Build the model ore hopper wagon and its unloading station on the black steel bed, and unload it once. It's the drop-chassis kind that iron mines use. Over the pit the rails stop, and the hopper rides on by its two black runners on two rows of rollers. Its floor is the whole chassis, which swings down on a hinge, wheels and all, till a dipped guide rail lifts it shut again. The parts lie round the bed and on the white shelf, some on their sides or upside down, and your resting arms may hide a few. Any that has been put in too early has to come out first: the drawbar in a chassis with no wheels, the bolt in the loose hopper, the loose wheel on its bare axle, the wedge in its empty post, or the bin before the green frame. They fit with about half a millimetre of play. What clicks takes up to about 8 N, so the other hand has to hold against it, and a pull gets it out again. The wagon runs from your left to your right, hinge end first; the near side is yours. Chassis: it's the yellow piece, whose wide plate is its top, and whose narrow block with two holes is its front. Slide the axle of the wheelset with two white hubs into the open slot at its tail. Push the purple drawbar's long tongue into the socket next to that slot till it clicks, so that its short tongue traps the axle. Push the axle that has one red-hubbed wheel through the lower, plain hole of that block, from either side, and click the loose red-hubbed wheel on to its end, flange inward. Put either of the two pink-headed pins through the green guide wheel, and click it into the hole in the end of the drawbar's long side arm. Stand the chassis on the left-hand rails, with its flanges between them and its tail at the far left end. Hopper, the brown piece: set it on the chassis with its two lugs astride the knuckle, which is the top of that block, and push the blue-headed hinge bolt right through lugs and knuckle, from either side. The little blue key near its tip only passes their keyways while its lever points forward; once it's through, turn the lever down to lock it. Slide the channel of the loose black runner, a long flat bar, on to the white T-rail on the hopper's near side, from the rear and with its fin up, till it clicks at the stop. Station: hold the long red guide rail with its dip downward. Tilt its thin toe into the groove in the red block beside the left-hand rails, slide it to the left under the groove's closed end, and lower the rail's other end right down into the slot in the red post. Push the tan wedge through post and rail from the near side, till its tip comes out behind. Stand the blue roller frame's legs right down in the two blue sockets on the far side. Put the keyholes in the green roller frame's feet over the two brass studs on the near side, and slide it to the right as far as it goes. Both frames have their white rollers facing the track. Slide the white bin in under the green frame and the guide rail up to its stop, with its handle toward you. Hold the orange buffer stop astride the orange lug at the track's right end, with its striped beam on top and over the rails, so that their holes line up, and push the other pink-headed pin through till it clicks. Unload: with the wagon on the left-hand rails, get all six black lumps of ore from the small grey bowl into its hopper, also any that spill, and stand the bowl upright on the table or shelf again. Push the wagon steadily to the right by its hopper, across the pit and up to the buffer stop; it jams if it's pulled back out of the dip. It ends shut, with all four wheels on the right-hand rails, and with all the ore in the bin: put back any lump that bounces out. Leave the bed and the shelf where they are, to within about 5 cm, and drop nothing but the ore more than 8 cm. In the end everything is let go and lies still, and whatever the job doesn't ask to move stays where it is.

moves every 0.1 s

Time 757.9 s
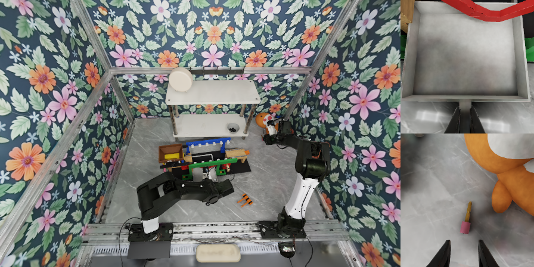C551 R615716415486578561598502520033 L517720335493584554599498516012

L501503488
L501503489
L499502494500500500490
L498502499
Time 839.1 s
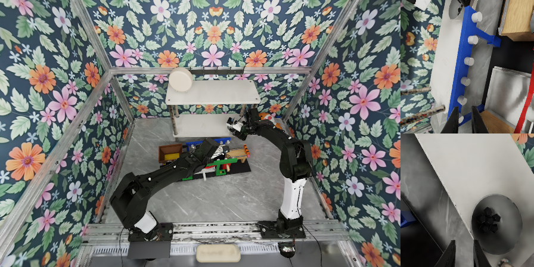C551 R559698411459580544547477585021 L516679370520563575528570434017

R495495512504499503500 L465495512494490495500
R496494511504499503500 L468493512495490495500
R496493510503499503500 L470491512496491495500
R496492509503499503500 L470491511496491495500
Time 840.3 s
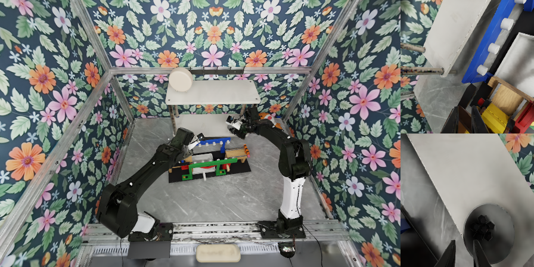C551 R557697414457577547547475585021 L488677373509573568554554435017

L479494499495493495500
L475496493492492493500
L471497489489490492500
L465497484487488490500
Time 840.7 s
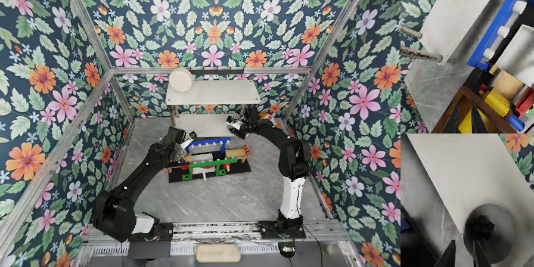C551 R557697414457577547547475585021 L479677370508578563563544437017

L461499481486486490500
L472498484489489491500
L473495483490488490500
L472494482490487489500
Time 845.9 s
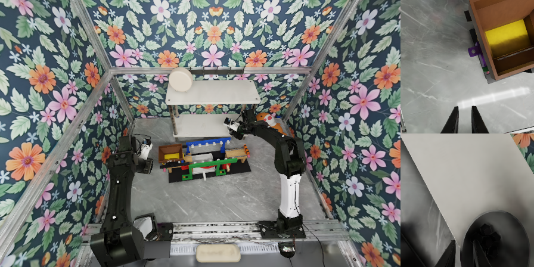C551 R556704417458578546546475585021 L446678343511591540598497481017

R495500502
R495500502
R495500502
R496500501
R497499501
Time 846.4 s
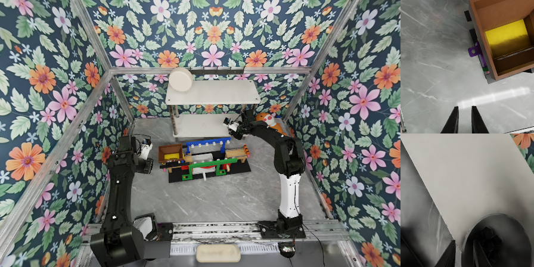C551 R555704417458578546547475585021 L446678343511591540598497481017

R499499501
hold
hold
R500498501500499500479
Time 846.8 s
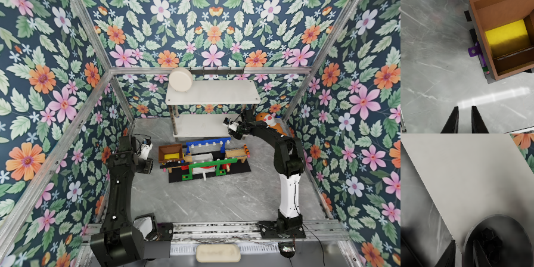C551 R554704418457578546547475585014 L446678343511591540598497481017

R500498500500499500479
R500499500499499500493
R501500498499500500494
R500500498499500500494
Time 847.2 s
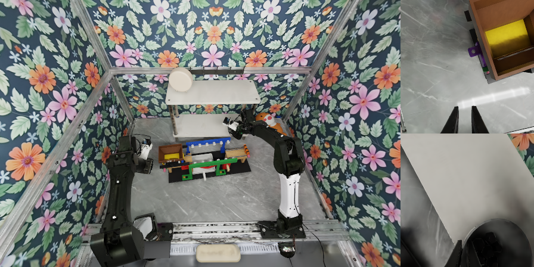C551 R554704418457578547547475585007 L446678343511591540598497481017

R501500498
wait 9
R492488492499498504494 L497494491497504498500
R485477485498497507494 L494488482494509495500
R486476485498497508494 L495489483494509495500
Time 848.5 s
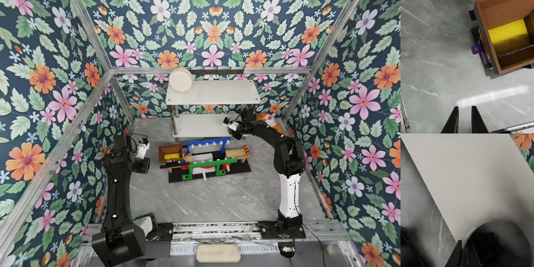C551 R553703416456578544547478586007 L443674342512591539598495481017

R476463480501496511494 L490486487495508496500
R467450478505495515494 L484483492497506497500
R463442476507494516494 L474479501500501500500
R462438478509494516494 L471480506503498503500
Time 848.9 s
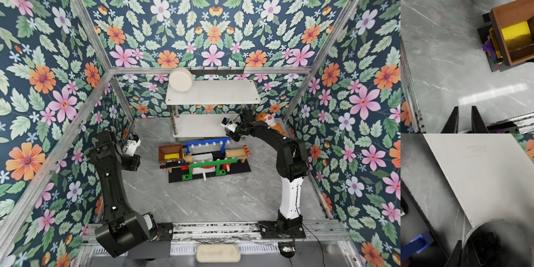C551 R546696408447575539545486588007 L434668342512591539598495481017

R470446486510495514494 L481487506503499502500
R473451486509496513494 L491495503
R473454484508497513494 L500500500
R476458487508497511494 L503501499
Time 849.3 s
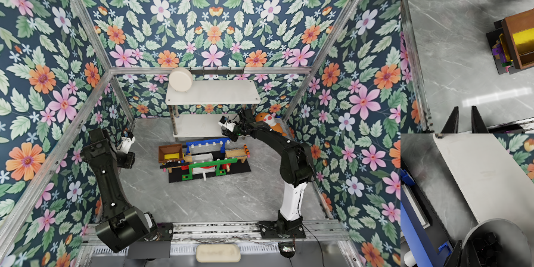C551 R539688401439570538544490589007 L430665343510591541598497483017

R473452485509496513494 L504501499
R472448485510496514494 L504501499
R476452487510497513494 L503501499
R473450485510497514494 L503501499
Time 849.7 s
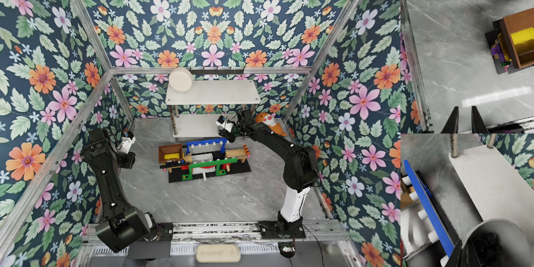C551 R533680395433564536542492591007 L430665343511590541598497482017

R470449483509497514494 L502501499
R474454486508498513494
R471454484507498513494
R469455482506498513494
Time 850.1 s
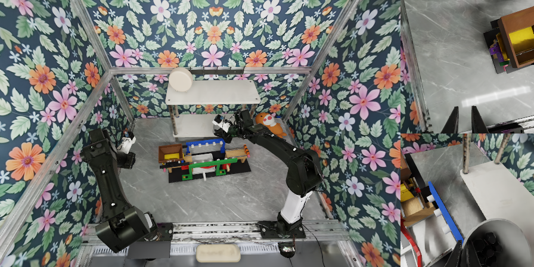C551 R525673389427559535541496591007 L431665343511590541598496481017

R475461485506499512494
R470463483505499511494
R468465483503499511494
R472467487504500510494
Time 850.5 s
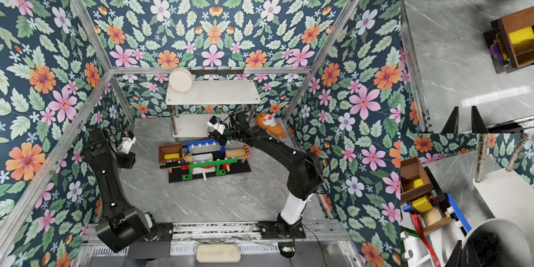C551 R517670382423557530538503592007 L431665343511590541598496481017

R468467487504500510494
R466467489503501510494
R470467493504501509494
R465466492504501509494
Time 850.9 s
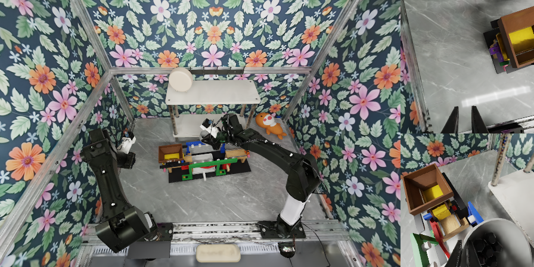C551 R508669374421556525536510593007 L431665343511590541598496481017

R462468494503501510494
R465474496502501509494
R461480495500501508494
R459483495499501508494
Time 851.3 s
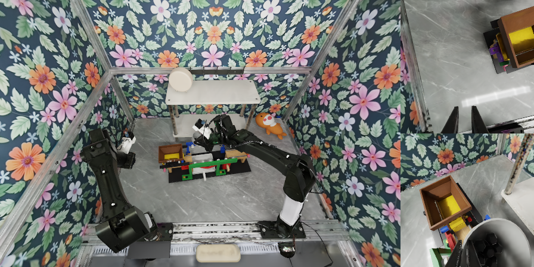C551 R498665369418554520534516593007 L431665343511590541598496481017

R463482496500501507494
R461482493499501508494
R460481492498501508494
R464482494499501508494
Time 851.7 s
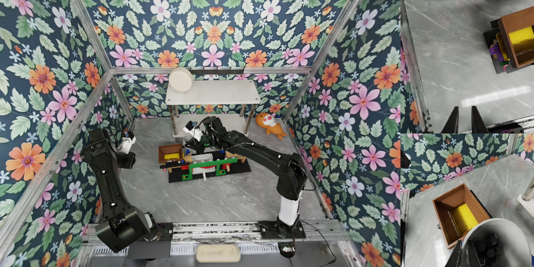C551 R487665363416553515531523592007 L431665343511590541598496481017

R462484492498501507494
R460484490497501507494
R463483494498501507494
R461484491498501508494
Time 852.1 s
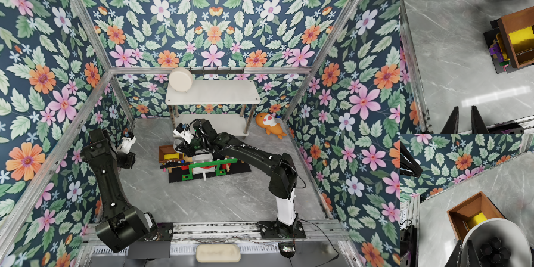C551 R476665358415552510529530591007 L431665343511590541598496481017

R461486489497501507494
R465485492498501507494
R463485491498500507494
R466485492498500507494
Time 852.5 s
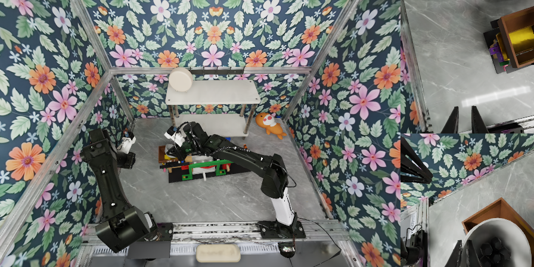C551 R467665352414551504526537589007 L431665343511590541598496481017

R468484494499501507494
R473485495500501507494
R477484496501501507494
R479482499503501508494
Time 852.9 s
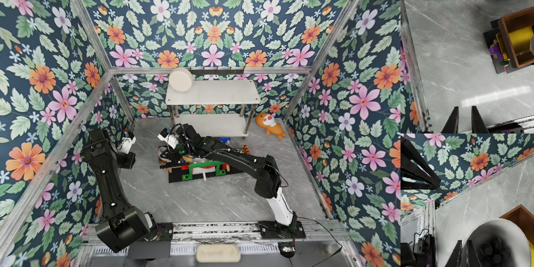C551 R460665349413550501525541588007 L431665343511590541598496481017

R480481501504501508494
R481481502505500508494
R482481502506500508494
R483482502506500508494
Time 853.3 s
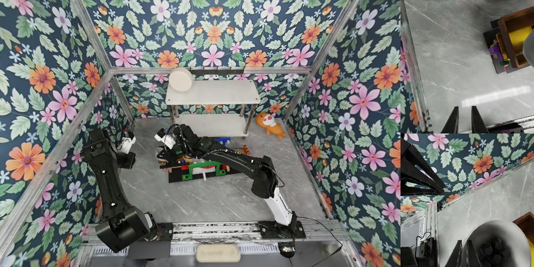C551 R457664348413549500523542588007 L431665343511590541598496481017

R483482501505500508494
R483481501505500508494
R485481502505501508494
R488482502505501507494
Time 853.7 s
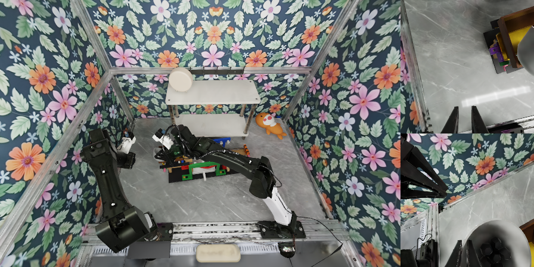C551 R455664347412548499522542588007 L431665343511590541598496481017

R490483503505501507494
R491482505506501507494
R491483505506501507494
R491483505505501507494
